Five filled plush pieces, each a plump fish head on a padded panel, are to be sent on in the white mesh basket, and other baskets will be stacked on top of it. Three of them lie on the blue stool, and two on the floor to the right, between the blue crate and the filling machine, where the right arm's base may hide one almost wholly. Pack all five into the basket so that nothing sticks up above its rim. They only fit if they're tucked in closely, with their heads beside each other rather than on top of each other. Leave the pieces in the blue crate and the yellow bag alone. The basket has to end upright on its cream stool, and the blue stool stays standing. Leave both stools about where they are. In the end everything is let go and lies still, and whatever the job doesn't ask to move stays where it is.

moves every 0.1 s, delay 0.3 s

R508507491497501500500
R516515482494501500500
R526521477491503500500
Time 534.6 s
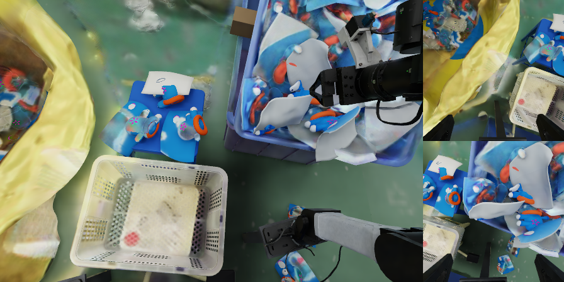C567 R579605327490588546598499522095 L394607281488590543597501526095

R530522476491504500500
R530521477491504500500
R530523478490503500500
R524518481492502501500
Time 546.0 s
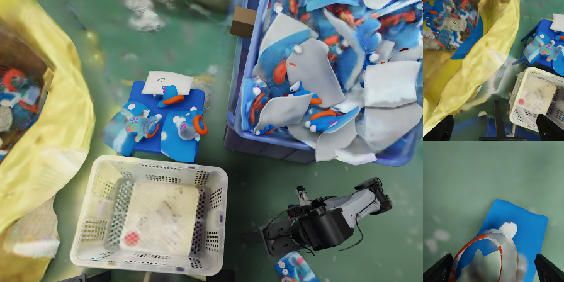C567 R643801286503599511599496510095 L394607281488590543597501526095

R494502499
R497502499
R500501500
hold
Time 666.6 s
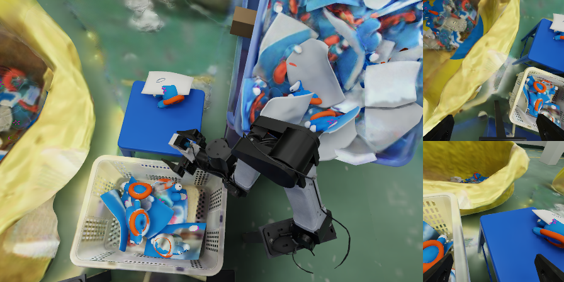C567 R492681320418534546546490588094 L394607281488590543597501526095

R515509534482523513500
R516511533482523513500
R516512533483524513500
R517514533483524513500
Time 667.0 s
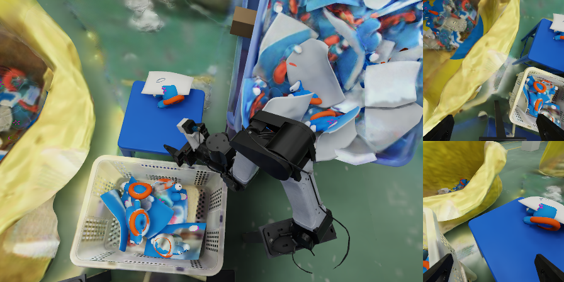C567 R495684330425534556563510577094 L394607281488590543597501526095

R517515532483524513500
R518516531484524513500
R518517531484524513500
R518518529485523512500
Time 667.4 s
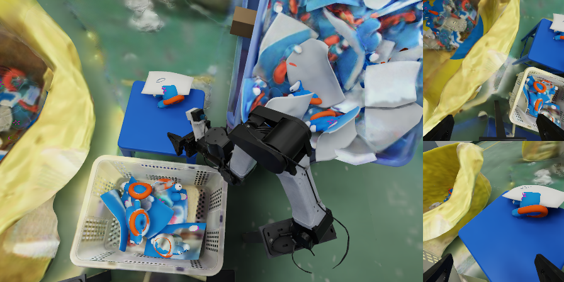C567 R499688339433537565575529560094 L394607281488590543597501526095

R518519529485523512500
R516519527486521512500
R515520526487519511500
R513522527490515509500
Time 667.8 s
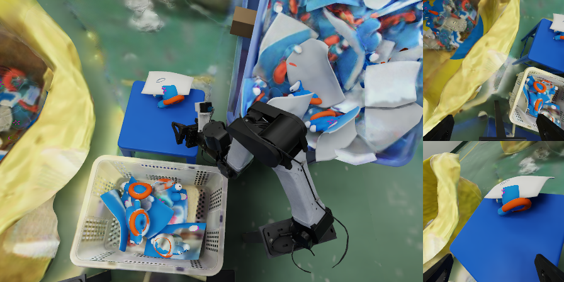C567 R502693347443541571581545539094 L394607281488590543597501526095

R511522527492512506500
R509518522495509504500
R502512518497506503500
R496507515500504502500
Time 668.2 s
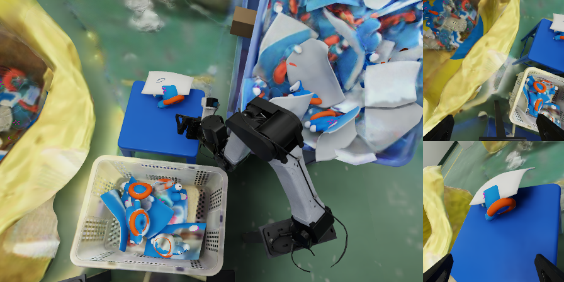C567 R505699355450545574581556520094 L394607281488590543597501526095

R493504515501502502500
R494504513
R498503508
R499502508501502501500
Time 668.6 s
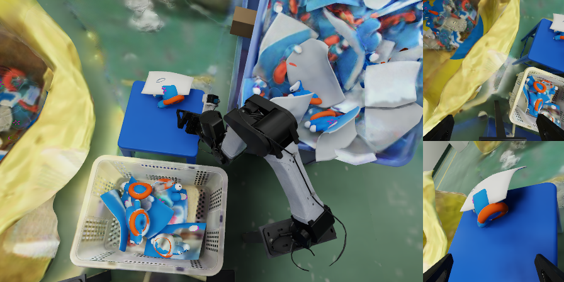C567 R505703360453546575580558515094 L394607281488590543597501526095

R499501508502502502500
R497500510502502502500
R497500510503502502500
R497498510503502502500
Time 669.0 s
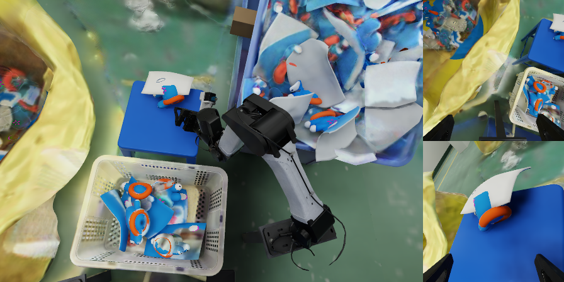C567 R503704362452546575580558515094 L394607281488590543597501526095

R499499508502502502500
R501499506502502502500
R502499504501502501500
R502499504
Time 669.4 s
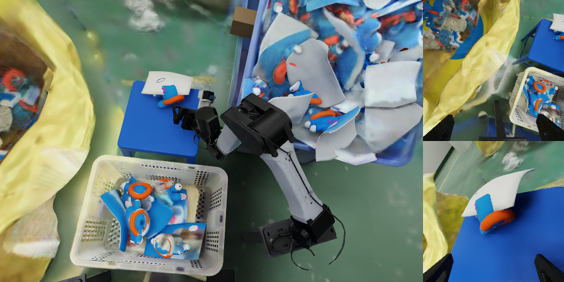C567 R501704364452544575579559516094 L394607281488590543597501526095

R502499504501502501500
R502499504502502502500
R502499504502502502500
R502498504
R502496504
R500494504
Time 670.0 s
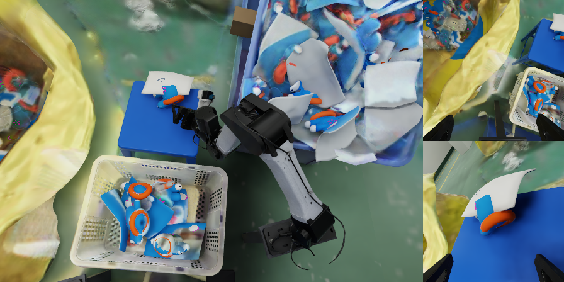C567 R501705365452544575579559516094 L394607281488590543597501526095

R500495503
R500497501
hold
hold
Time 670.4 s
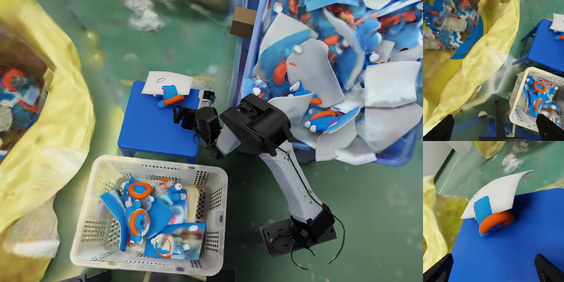C567 R502704365452543577579560516094 L394607281488590543597501526095

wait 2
R497504504500500499500
R495508509501499498500
R492512515
R492517517501499497500
R492521519500499496500
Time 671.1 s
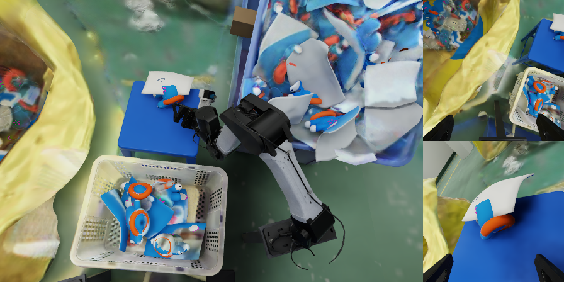C567 R501704367452541578578560516094 L394607281488590543597501526095

R491523519499499496500
R494519512498499495500
R494517510498499495500
R494515509498499496500
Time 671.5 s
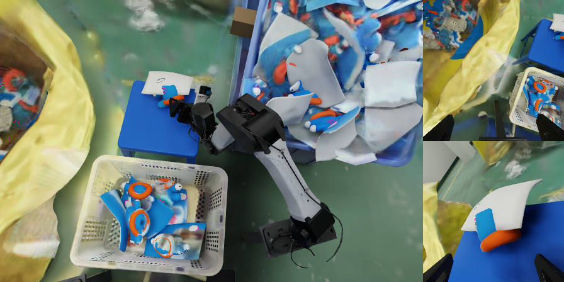C567 R498706373452538579577561518094 L394607281488590543597501526095

R494514511498499496500
R496515509498499496500
R498515507497499496500
R498514506498499496500
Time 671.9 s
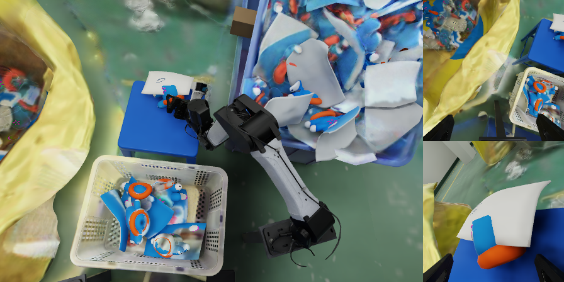C567 R494709378452537580577561518094 L394607281488590543597501526095

R498513504497498496500
R497512504498498496500
R497511504498498497500
R497510504499498497500
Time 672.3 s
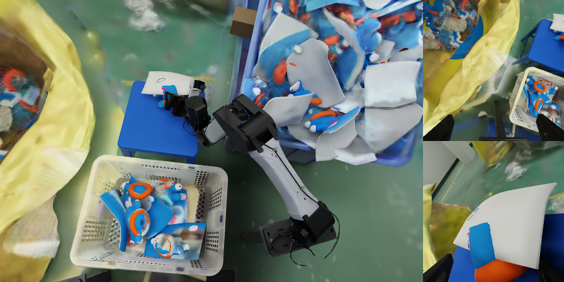C567 R493710382453537580577561517094 L394607281488590543597501526095

R498510501498498497500
R499510499498498497500
R500509498498498496500
R500509498498498497500
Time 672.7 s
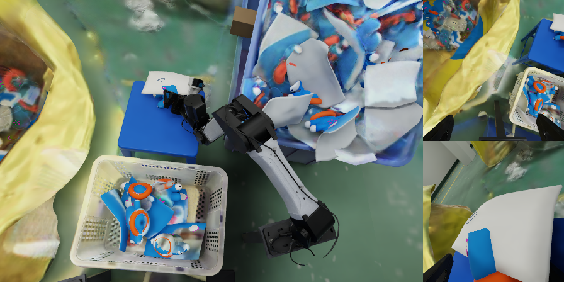C567 R492711384453536580577561517094 L394607281488590543597501526095

R500509497498498497500
R500508498498498497500
R500507498498498497500
R500505499499498498500
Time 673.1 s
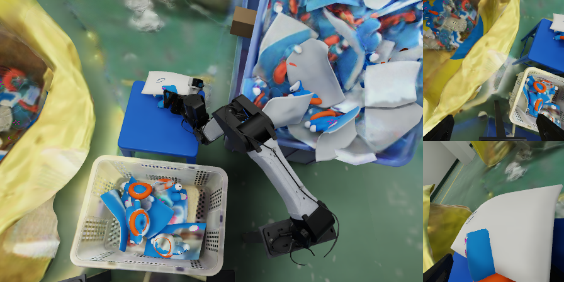C567 R492711384453537580577561517094 L394607281488590543597501526095

R500503499
hold
hold
hold
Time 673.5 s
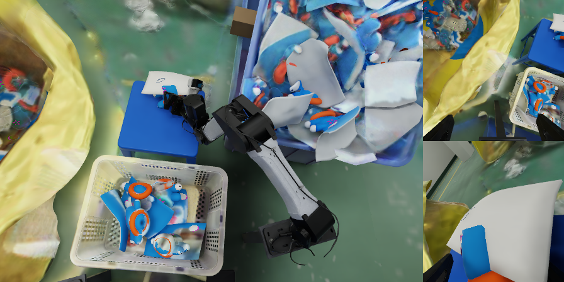C567 R492713383453539579578560517094 L394607281488590543597501526095

hold
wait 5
R499498500500500500460
R500499500500500500460
R500499500500500500460
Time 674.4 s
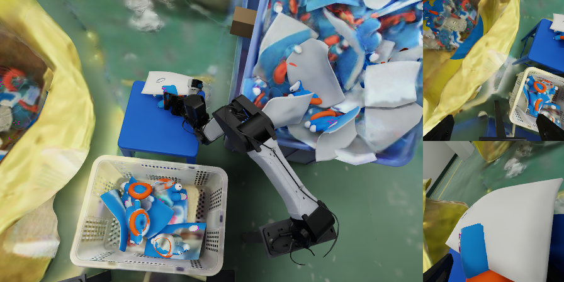C567 R492713383452539579579559518094 L394607281488590543597501526095

R500498500500501500460
R500498500500501500460
R500499500500500500460
R499498500500500500460
